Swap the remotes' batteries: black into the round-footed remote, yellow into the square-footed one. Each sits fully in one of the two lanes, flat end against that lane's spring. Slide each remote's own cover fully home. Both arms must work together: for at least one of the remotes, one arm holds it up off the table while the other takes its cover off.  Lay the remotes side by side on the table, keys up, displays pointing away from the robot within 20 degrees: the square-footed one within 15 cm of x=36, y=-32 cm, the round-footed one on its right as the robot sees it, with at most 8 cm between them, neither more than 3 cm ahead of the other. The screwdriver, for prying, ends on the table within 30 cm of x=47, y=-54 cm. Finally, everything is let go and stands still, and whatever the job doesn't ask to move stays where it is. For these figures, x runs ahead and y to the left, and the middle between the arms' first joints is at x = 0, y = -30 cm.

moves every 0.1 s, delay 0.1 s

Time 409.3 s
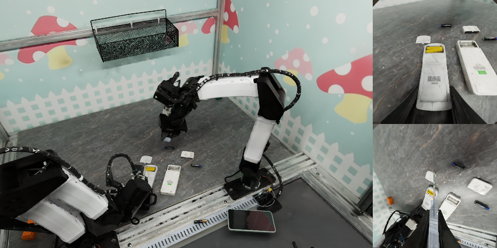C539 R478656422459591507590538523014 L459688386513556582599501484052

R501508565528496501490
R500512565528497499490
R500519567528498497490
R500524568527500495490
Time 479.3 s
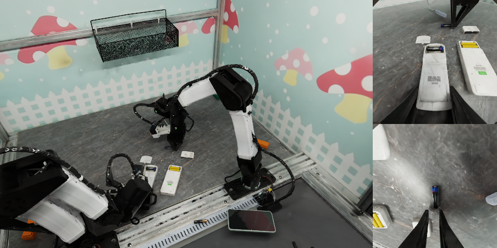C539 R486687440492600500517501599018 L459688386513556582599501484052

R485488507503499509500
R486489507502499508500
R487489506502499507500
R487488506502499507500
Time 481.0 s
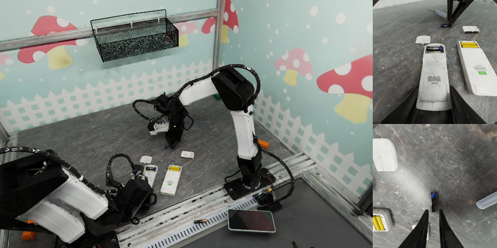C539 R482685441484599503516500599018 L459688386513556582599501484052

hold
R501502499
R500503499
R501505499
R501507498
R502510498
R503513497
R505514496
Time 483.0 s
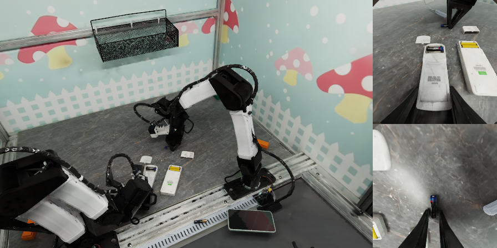C539 R483689441484599503516500599018 L459688386513556582599501484052

hold
R501500500500500500495
R501500500500500500495
R500500500500500500492
R500500500500500500493
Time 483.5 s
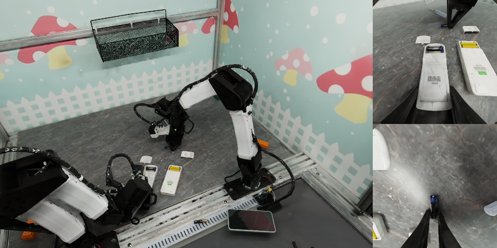C539 R483689441484599503516500599013 L459688386513556582599501484052

R500500500500500500494
R500500500500500500495
R500500500500500500495
R500500500500500500495
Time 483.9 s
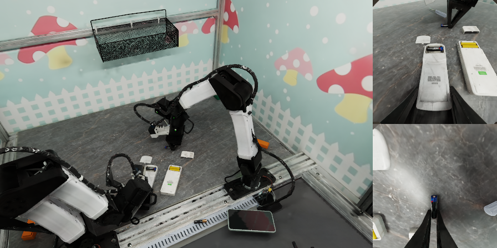C539 R483689441484599503516500599009 L459688386513556582599501484052

R500500500500500500505
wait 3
R499491501
R499481501
R497472502
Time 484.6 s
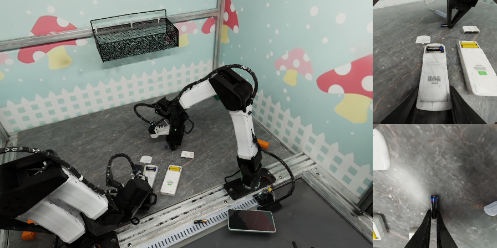C539 R483689441485599502516500599009 L459688386513556582599501484052

R494463503
R491463496501500500500
R491465487500500498500
R489471475500500495500
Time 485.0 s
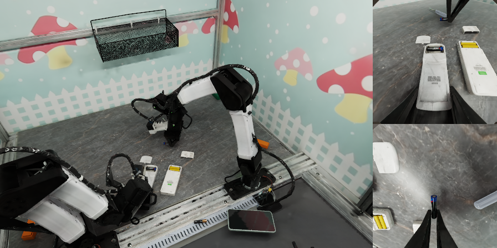C539 R481683441486599502515501599009 L459688386513556582599501484052

R487476465500501493500
R487481461500502491500
R489486462500504489500
R490489464500505488500
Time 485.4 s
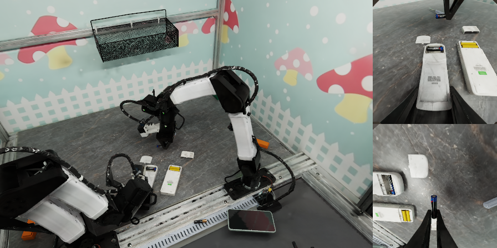C539 R475677430490600500512502599009 L459688386513556582599501484052

R491492464500505487500
R492491463500505487500
R492490463501505487500
R494491466501505487500
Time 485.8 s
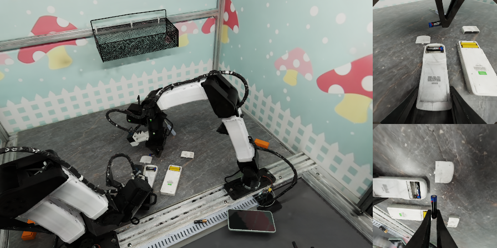C539 R469676416500600498512502599009 L459688386513556582599501484052

R496492469501505488500
R501499480501504490500
R505503489501504492500
R507506497502503494500
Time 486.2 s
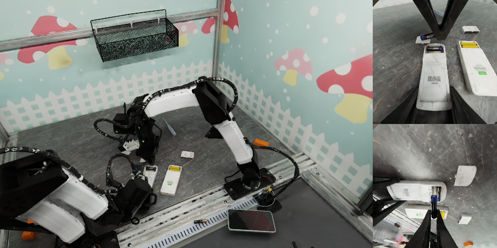C539 R465676407508600497513502599009 L459688386513556582599501484052

R505507500502502496500
R504506501502502497500
R504507502502501498500
R503506502
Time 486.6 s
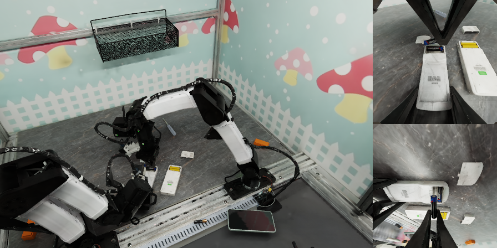C539 R466678406511599496516502599009 L459688386513556582599501484052

R503505502
R502503502
R502503502
R502502502
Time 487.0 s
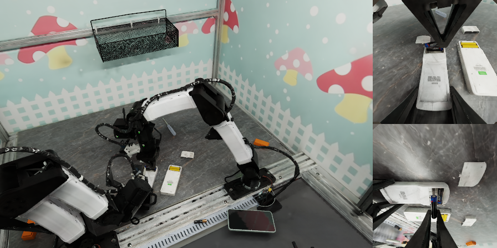C539 R466680406511599496516502599009 L459688386513556582599501484052

R502501502
R503501502
R503501501502501498500
R503501502502501498500
R503500501
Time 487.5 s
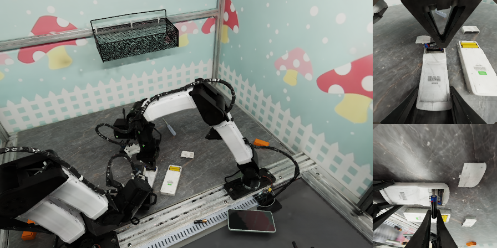C539 R466680406511599497516501599009 L459688386513556582599501484052

R503500501
R503499500
R502499500
R502499499
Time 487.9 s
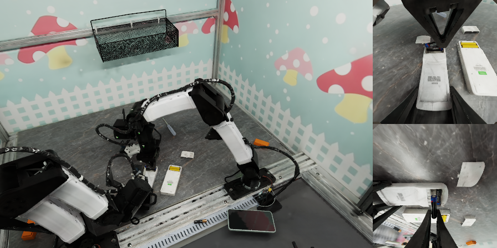C539 R466680406512599498517500599009 L459688386513556582599501484052

hold
hold
hold
hold
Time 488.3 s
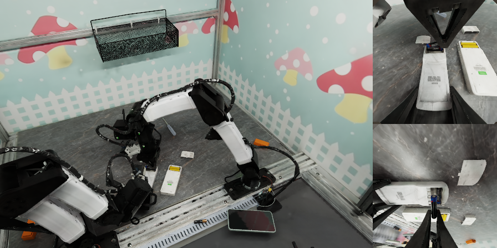C539 R467680406513599498517500599009 L459688386513556582599501484052

hold
R499502500
R499504500500500501500
R499506499500500502500
R499507499
R498506500
R495503500501500503500
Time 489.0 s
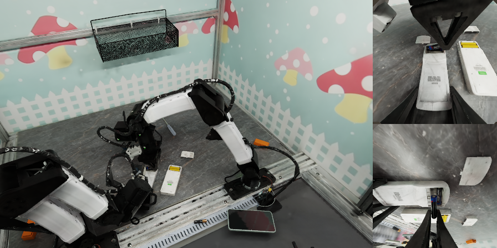C539 R468682406514599498517500599009 L459688386513556582599501484052

R495504500501500503500
R497506500
R498508500
R498509501
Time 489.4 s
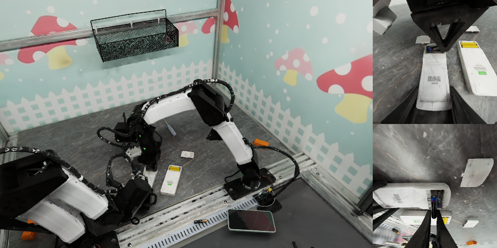C539 R467682406513599498517499599009 L459688386513556582599501484052

R497507501
R497505501
R496503501
R497503501
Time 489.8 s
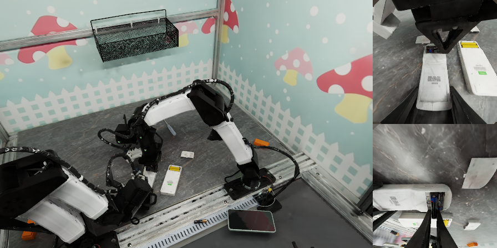C539 R468684406513599499517499599009 L459688386513556582599501484052

R497502501
R497502501
R497502501
R496501501
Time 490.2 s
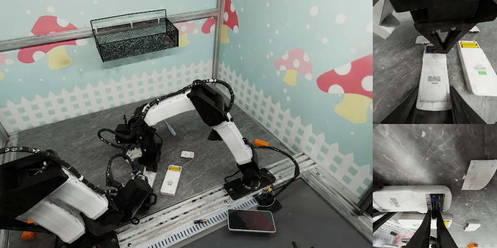C539 R467685406512599499517499599009 L459688386513556582599501484052

R495501501
R495501501
R493500501
R492500501
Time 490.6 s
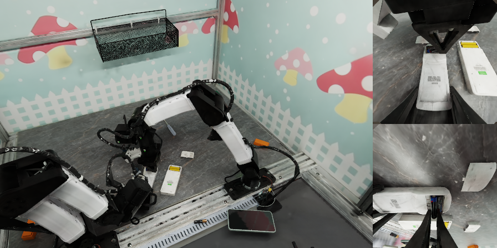C539 R466685406511599499517499599009 L459688386513556582599501484052

R493500501
R494498501
R495499501500500502500
R495499501
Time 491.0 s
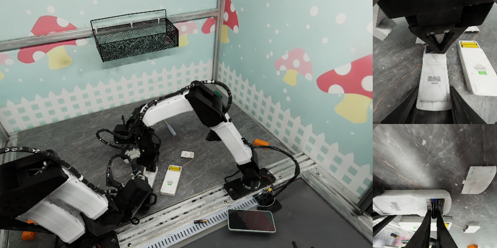C539 R465685406512599499517499599009 L459688386513556582599501484052

R495500501500500505500
R496501501501500508500
R496501501501500510500
R496502501501500510500
R496502500501500507500
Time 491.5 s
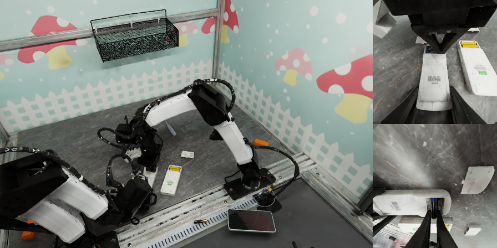C539 R465685406508600500517499599009 L459688386513556582599501484052

R496502501501500506500
R496501501500500504500
R498501500
R498501500
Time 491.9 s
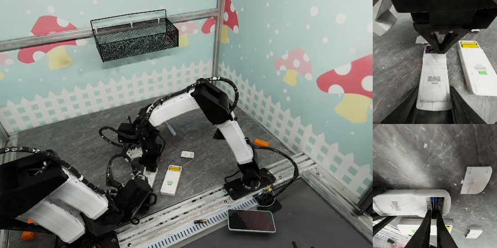C539 R465685406503600500517499599009 L459688386513556582599501484052

R498501500
R498501500
R498501500
R498501500
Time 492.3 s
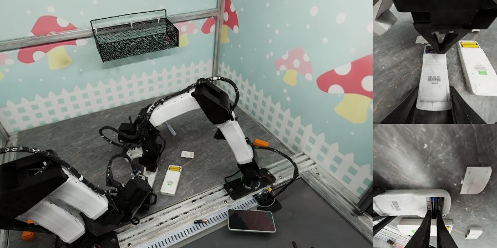C539 R465685406502600500517499599009 L459688386513556582599501484052

R498501500
R498501500
R498501500
R498501500
R498501500
R498501500
R498501500500500501514
R498501500500500501509
R499501500500500501505
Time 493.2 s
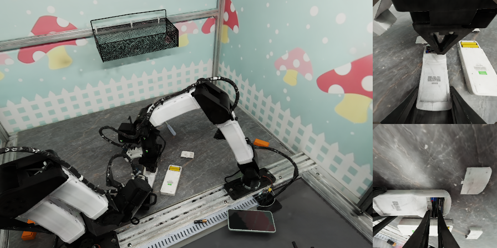C539 R465685406502600501517499599015 L459688386513556582599501484052

R499502499
R499502499
R500501499
R498493499
R497485499
R498481499
R497478499
R502483499499499499500
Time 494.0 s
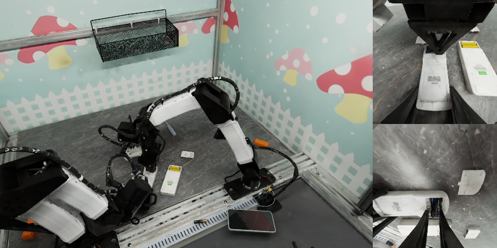C539 R464684407501600502517498599018 L459688386513556582599501484052

R506488498
R505492498
R505494498
R504495499
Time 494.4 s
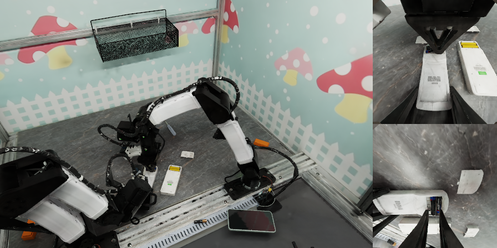C539 R464684407501600502517498599018 L459688386513556582599500484052

R503495499
R501493499
R501494499
R502493499
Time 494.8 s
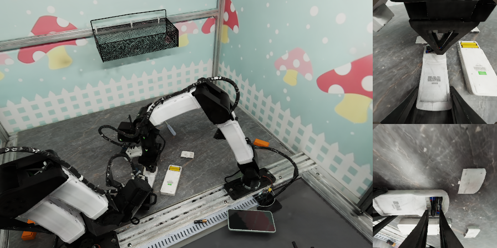C539 R465684407502600502517498599018 L459688386513556582599500484052

R502493499
R502492499
R502492499
R502492499
R501493499
R500493499
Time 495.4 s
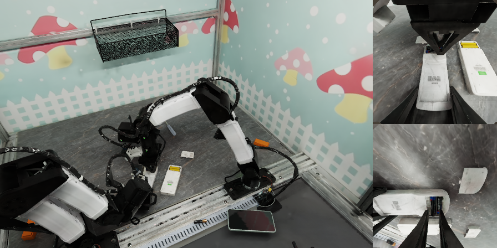C539 R465684406502600501517498599018 L459688386513556582599500484052

R499493500
R498493500
R497494500
R497496500
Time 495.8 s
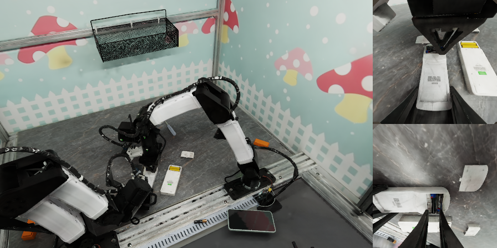C539 R466683406503600501516499599018 L459688386513556582599500484052

R498499501
hold
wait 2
R500501500500500500495
R500500500500500500495
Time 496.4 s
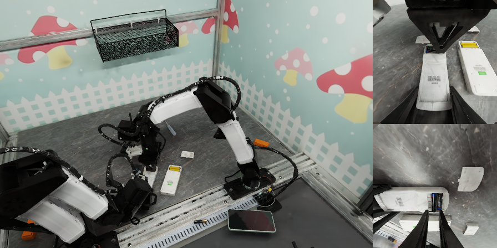C539 R465682406502600501516499599018 L459688386513556582599500484052

R500500500500500500492
R500500500500500500493
R500501500500500500495
R500503500500500500495
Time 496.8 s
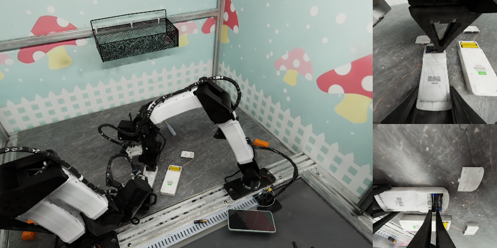C539 R465682406502600501516499599004 L459688386513556582599500484052

R501505500
R501507499
R501509499
R502510500
